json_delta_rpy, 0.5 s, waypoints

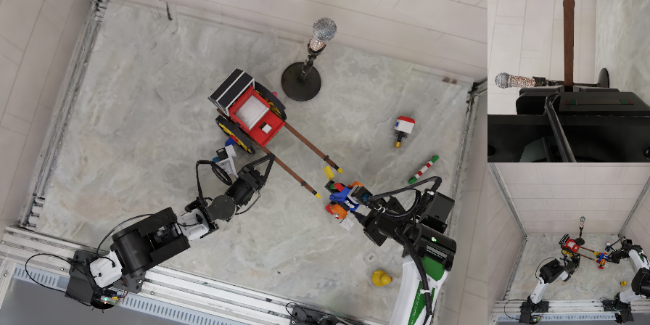R 321 -283 163, 24 51 -83, -89 45 1, 31. L 394 -46 115, 88 -47 1, -2 -5 -100, 10. Camera 236 -15 1139, 13 3 -99, 24 -97 0

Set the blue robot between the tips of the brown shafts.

{"right": {"position": {"x": 14.4, "y": 14.3, "z": 0.7}, "rotation": {"roll": -1.5, "pitch": -0.4, "yaw": -0.5}, "grip": 0.21}, "left": {"position": {"x": -0.1, "y": 0.0, "z": -0.2}, "rotation": {"roll": 0.2, "pitch": 0.0, "yaw": 0.0}, "grip": 0.00}}
